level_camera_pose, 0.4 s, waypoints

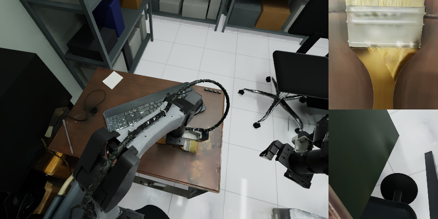R 365 572 117, -12 98 15, 75 19 -63, 93. L 43 638 229, 1 100 0, -15 0 -99, 51. Camera 705, 0 87 50, 100 0 0
R591643279488598515575519437093 L511659307501600500485500401051

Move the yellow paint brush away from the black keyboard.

R591643279488598515576519437093 L511674307500600499486499401051
